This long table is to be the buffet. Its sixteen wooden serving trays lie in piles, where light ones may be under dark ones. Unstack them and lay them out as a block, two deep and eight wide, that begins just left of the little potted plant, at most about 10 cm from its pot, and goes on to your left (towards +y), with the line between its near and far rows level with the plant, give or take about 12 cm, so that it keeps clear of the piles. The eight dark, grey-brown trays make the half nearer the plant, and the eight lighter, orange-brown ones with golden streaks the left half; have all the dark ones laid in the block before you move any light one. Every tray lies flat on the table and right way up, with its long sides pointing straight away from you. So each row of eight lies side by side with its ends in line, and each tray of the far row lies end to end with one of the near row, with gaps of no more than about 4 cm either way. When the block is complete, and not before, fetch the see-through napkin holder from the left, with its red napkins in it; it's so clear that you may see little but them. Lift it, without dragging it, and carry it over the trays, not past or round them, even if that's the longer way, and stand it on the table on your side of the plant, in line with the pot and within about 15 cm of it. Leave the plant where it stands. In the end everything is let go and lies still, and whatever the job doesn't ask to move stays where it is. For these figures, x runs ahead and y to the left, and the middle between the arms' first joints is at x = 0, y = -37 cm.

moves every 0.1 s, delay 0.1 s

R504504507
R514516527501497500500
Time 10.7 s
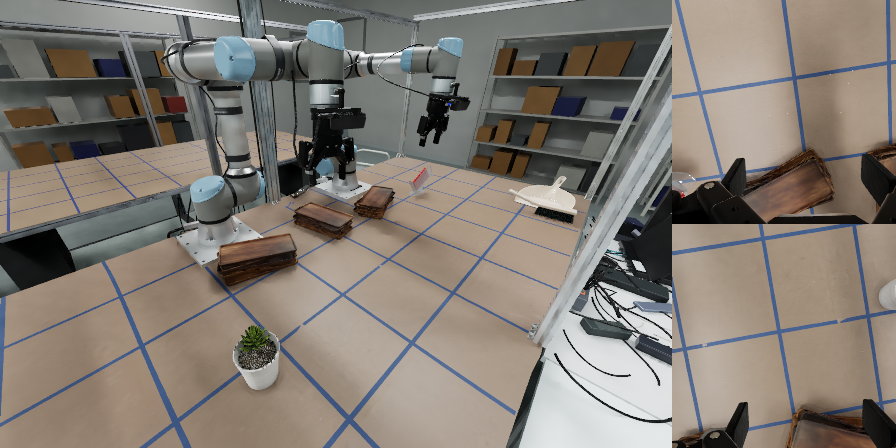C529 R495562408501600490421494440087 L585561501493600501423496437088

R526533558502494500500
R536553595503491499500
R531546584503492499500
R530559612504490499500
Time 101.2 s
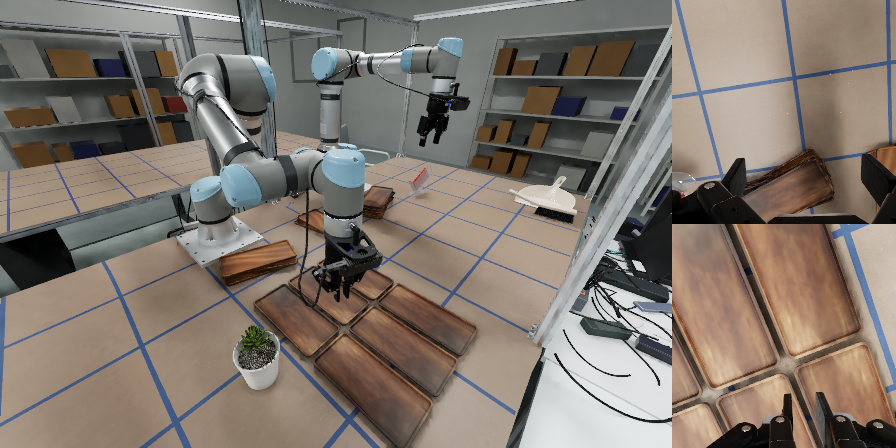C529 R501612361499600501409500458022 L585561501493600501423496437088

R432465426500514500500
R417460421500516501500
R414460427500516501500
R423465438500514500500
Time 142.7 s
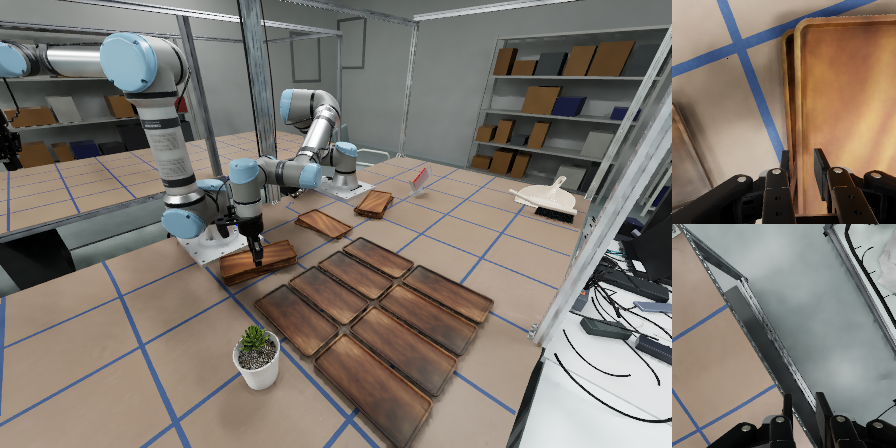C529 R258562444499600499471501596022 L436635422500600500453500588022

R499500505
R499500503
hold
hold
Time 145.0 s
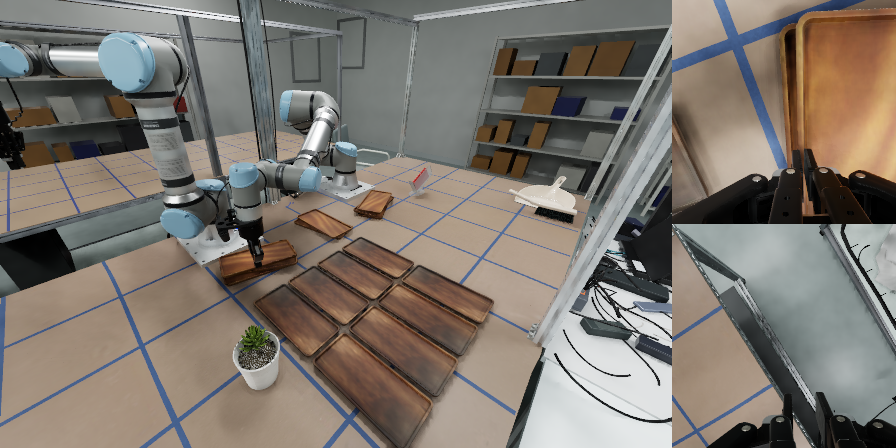C529 R258562446499600499473501596022 L436638422501600501453500588006

L500482499
L500485499
L500490499
L500493499
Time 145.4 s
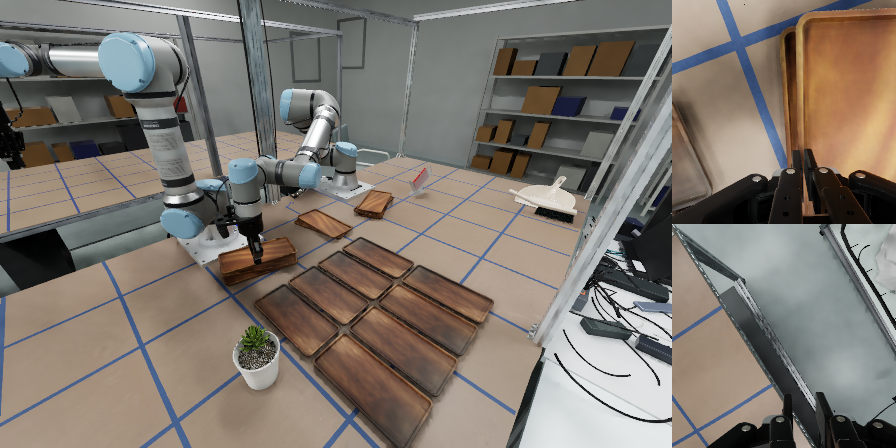C529 R258562446499600499473501596022 L436634423501600501453499588006

L500495499
L500496499
L500497499
hold
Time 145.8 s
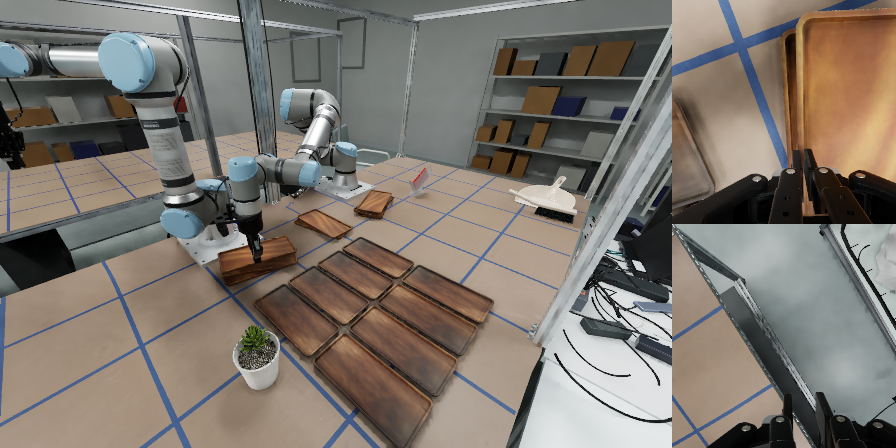C529 R258562446499600499473501596022 L436633422500600501453500588006

hold
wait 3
L509502497500497500494
L533502487500490500494
L572504472500478500494
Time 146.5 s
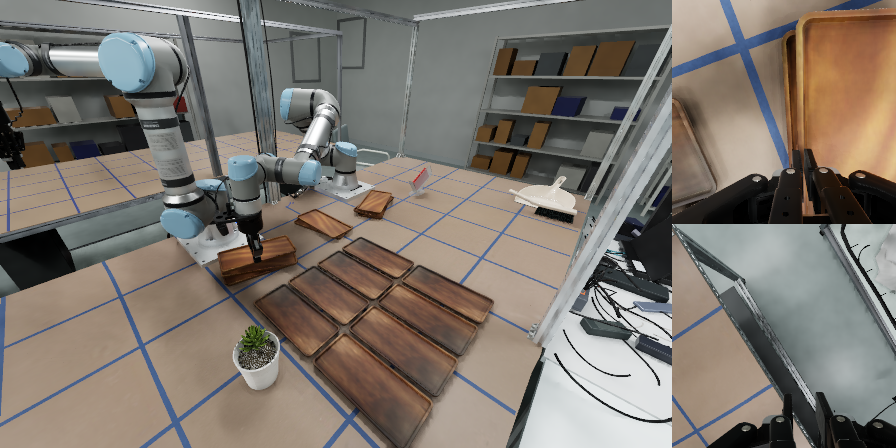C529 R258562446499600499473501596022 L437633422500600500452500588006

L619505459501464500494
L606505465501468500494
L643506460501457500494
L611506472501467500494
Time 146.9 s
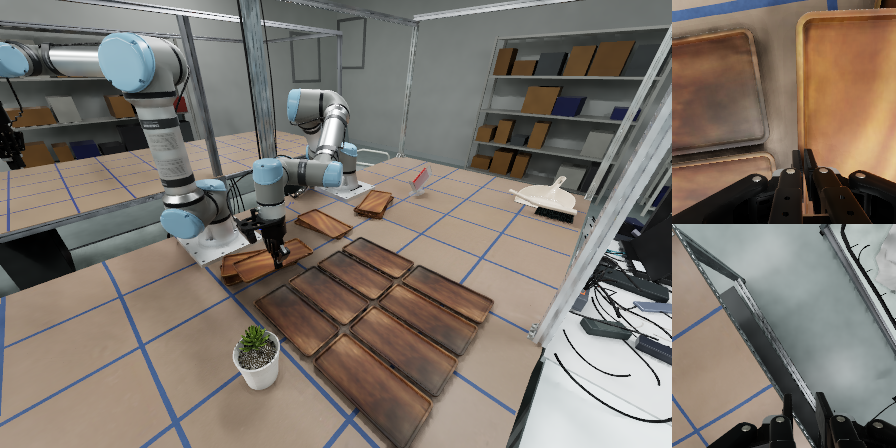C529 R258562446499600499473501596022 L458633414500600500434500575006

L651507471500455500494
L619506480500465500494
L664507483500452500494
L628506490500463500494
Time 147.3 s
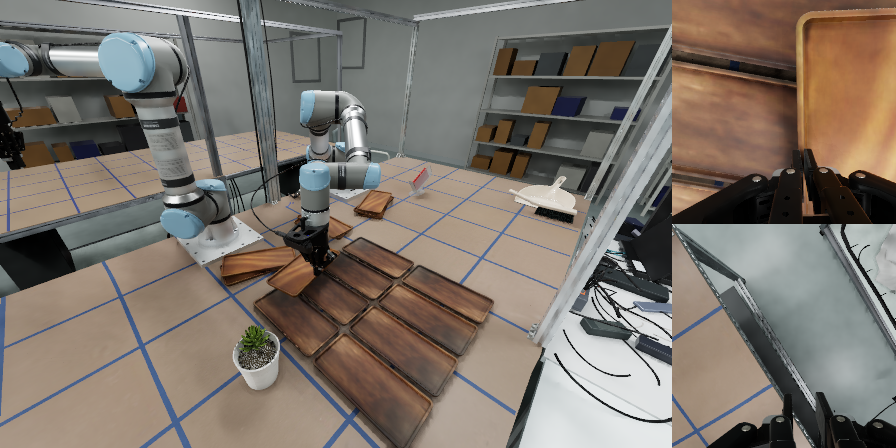C529 R258562446499600499473501596022 L490634407500600501413500549006

L672507497500450500494
L634506501500461500494
L600505503500471500494
L634506513500461500494
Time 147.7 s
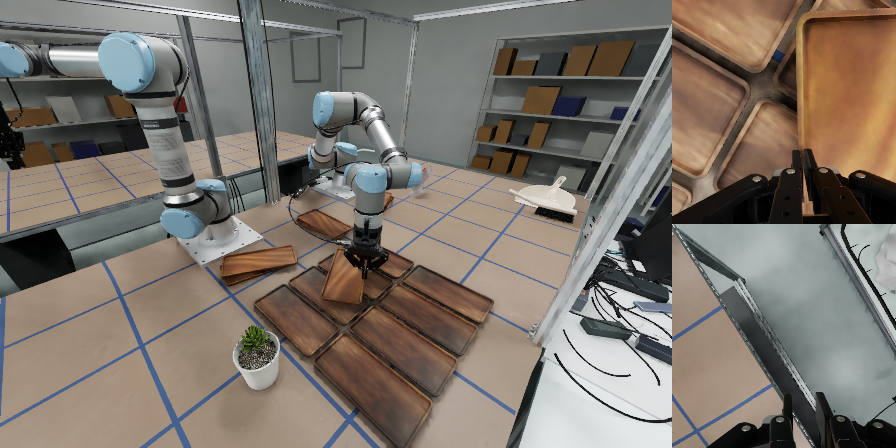C529 R258562446499600499473501596022 L525635406500600500401500516006

L604505512501470500494
L651506526500456500494
L620506524500465500494
L650507539500455500494
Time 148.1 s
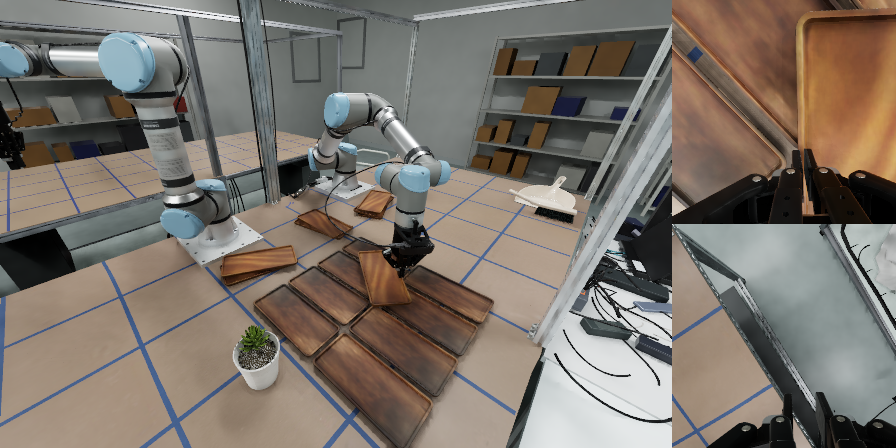C529 R258562446499600499473501596022 L554635409500600500401500487006

L615506532500466500494
L634506545500459500494
L601505536500470500494
L611505546500466500494
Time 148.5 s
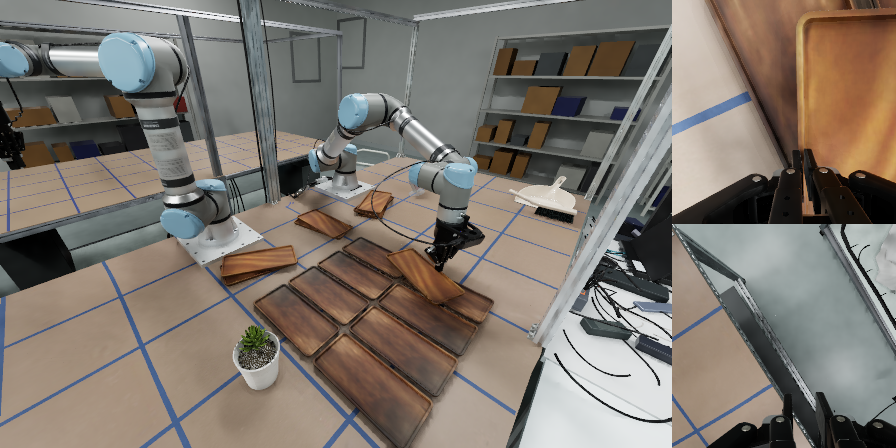C529 R258562446499600499473501596022 L585636418500600500410500456006

L605505548500467500494
L590505543500471500494
L565504532500479500494
L540503521500487500494
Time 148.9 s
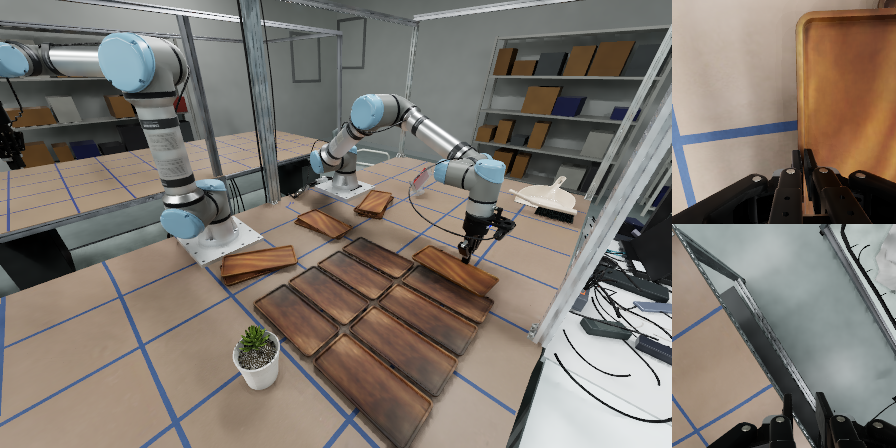C529 R258562446499600499473501596022 L610637428500600500425500434006

L521503512500493500494
L510503506500497500494
L504503503
L502503502
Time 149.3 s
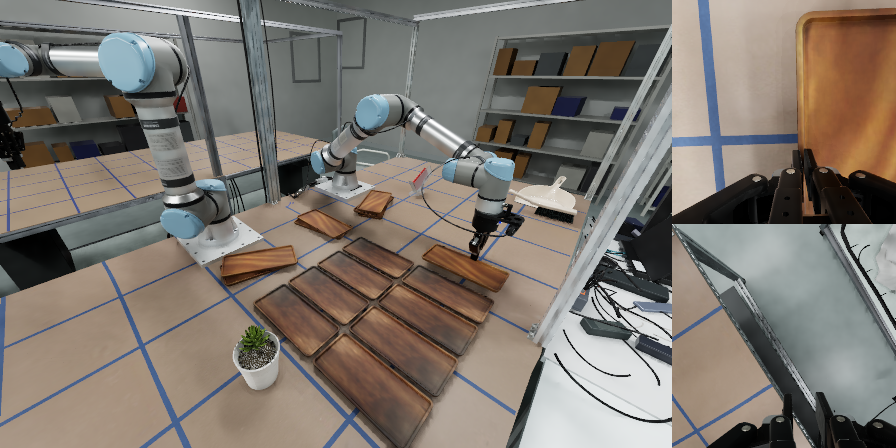C529 R258562446499600499473501596022 L617637432500600500431500428006

L500503501
L500502501
L499502500
hold
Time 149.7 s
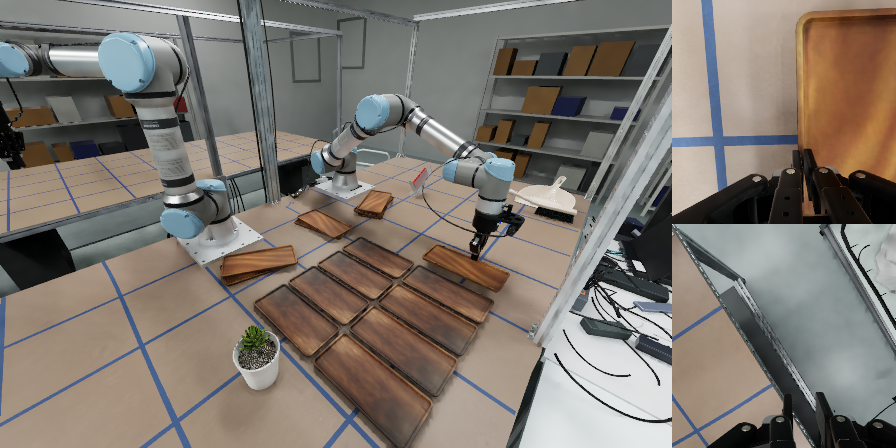C529 R258562446499600499473501596022 L617637432500600500431500428006

hold
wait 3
L500504499
L500508500
L500509500
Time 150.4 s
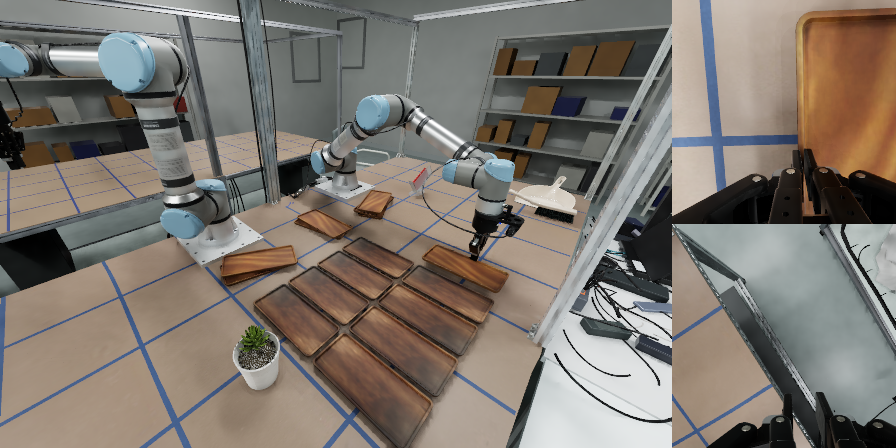C529 R258562446499600499473501596022 L617638432500600500431500428006

L500511500
L500512500
L500511500
L500510500
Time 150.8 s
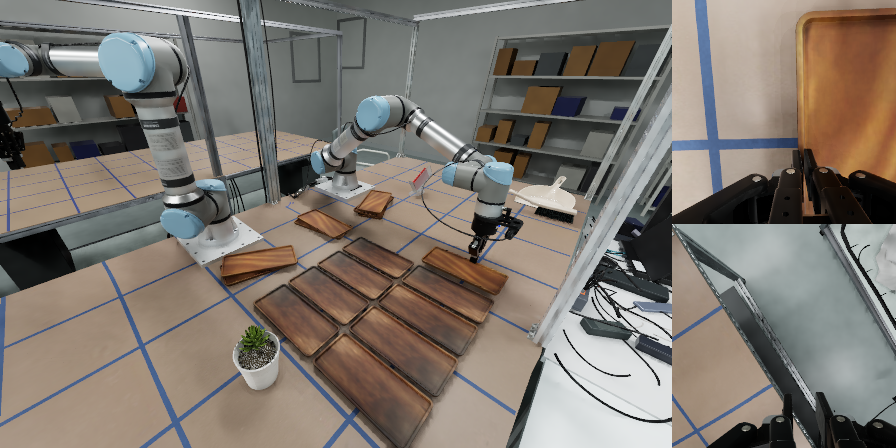C529 R258562446499600499473501596022 L617640432500600500431500428006

L500509500
L500507500
L500506500
L500504500500500500516
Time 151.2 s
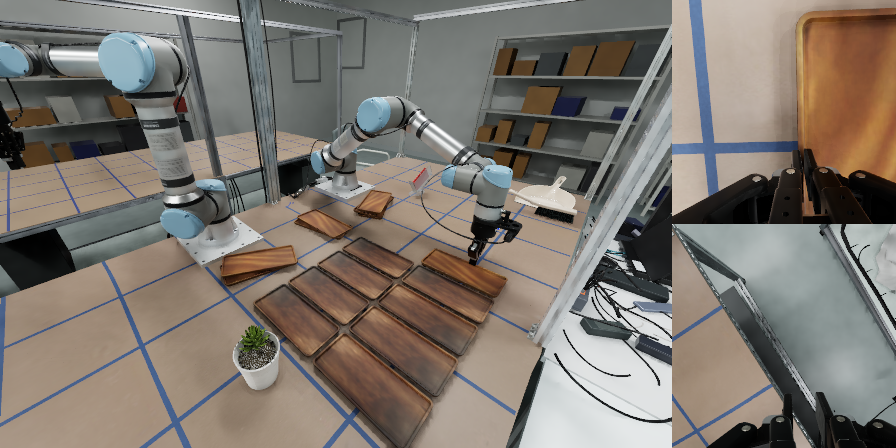C529 R258562446499600499473501596022 L617642432500600500431500428006

L500503501500500500516
L500502501500500500516
L500502501500500500516
L500499500500500500510
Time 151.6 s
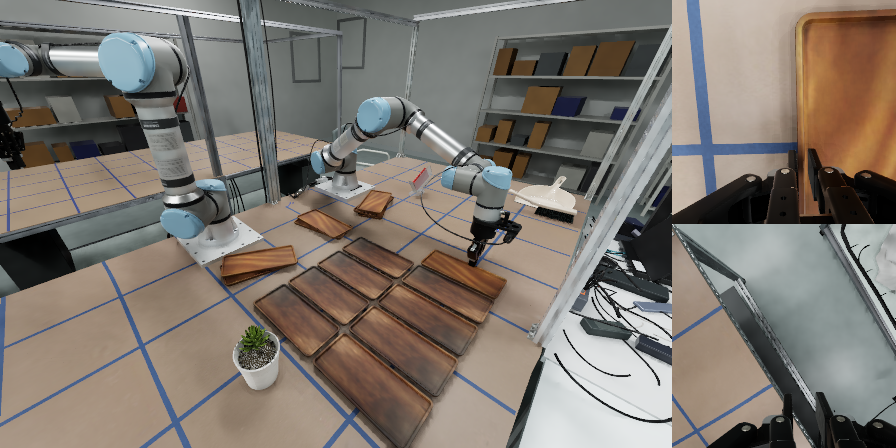C529 R258562446499600499473501596022 L617643432500600500431500428017

L501496500
L501490500
L501484500
L501478500
L501480499
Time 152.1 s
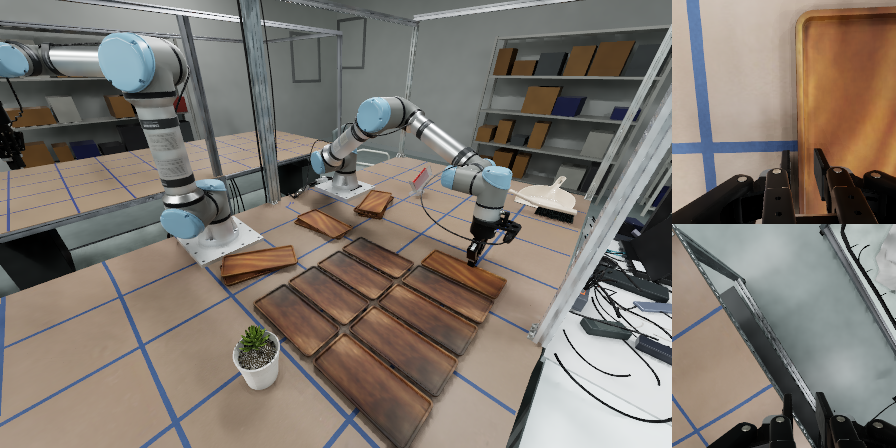C529 R258562446499600499473501596022 L617643433500600500431500428022

L501484499
L501489499
L501492499
L501494499
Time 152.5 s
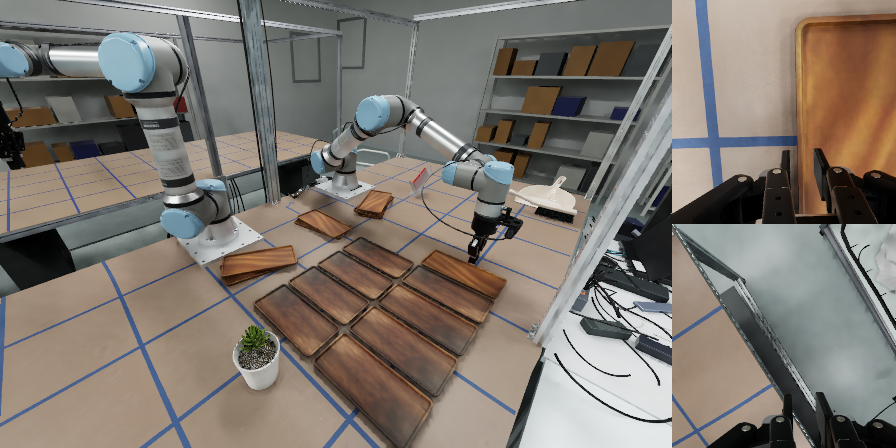C529 R258562446499600499473501596022 L617639433500600500431500428022

L501496500
L501497500
hold
hold
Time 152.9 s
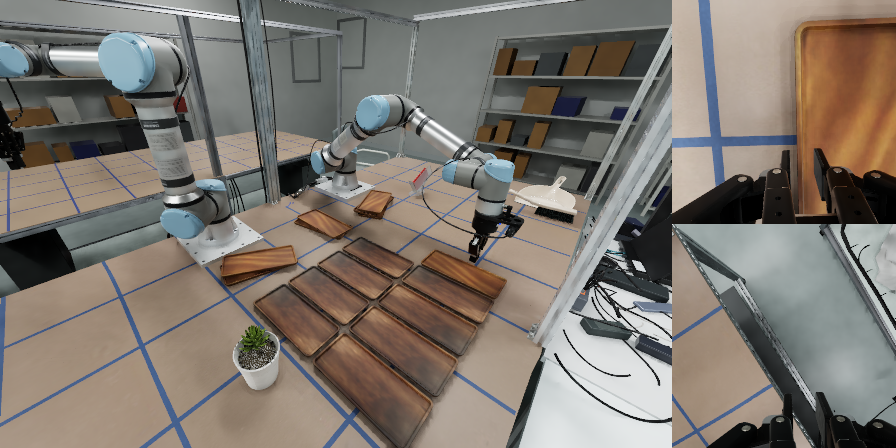C529 R258562446499600499473501596022 L617638432500600500431500428022

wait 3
L492501496500502500500
L470500485500509501500
L435498469500520501500
L391496452501534501500
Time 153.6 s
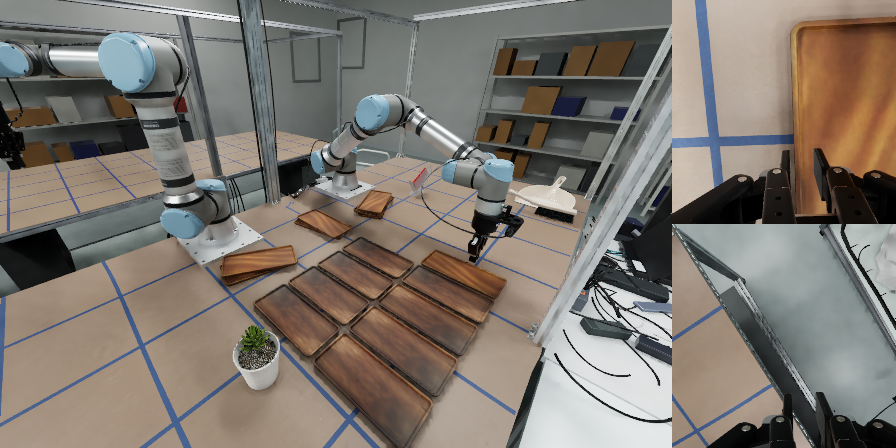C529 R258562446499600499473501596022 L615638431500600500429500429022

L402496459501530500500
L368494452501540500500
L397496465500531500500
L359494461500542500500
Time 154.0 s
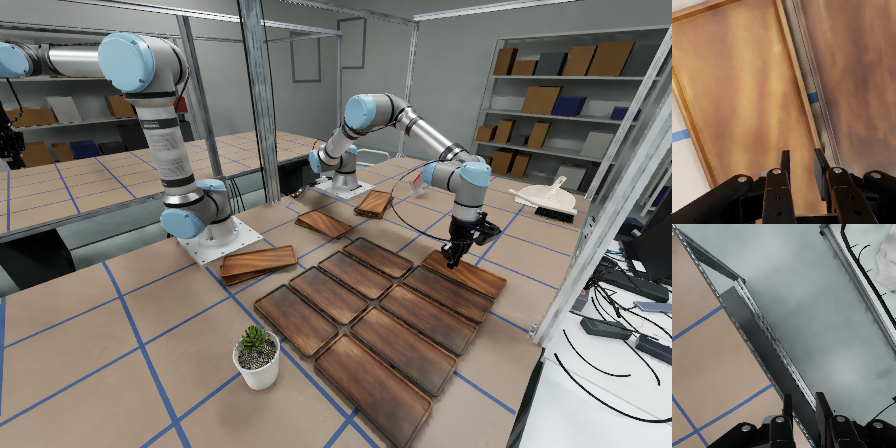C529 R258562446499600499473501596022 L591637420500600500413500451022

L389495471500533500500
L346493470500545500500
L379495479500536500500
L336493482500548500500
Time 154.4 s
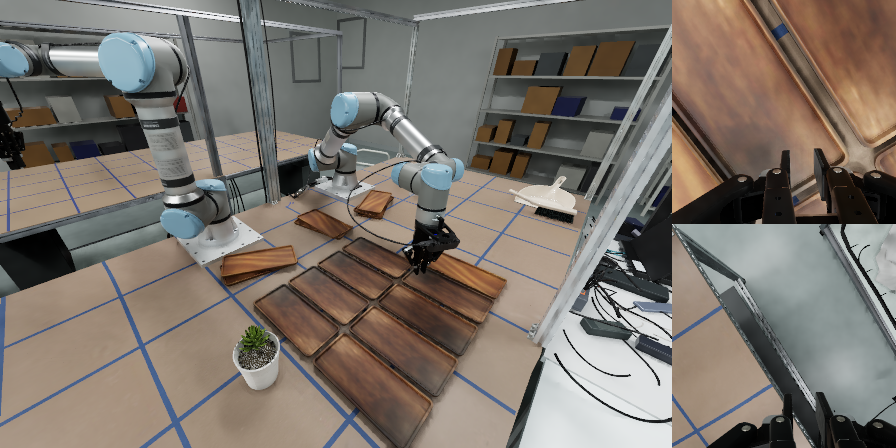C529 R258562446499600499473501596022 L561635411500600500402500480022

L372495489500537500500
L332492496500549500500
L369494500500538500500
L334492511501549500500
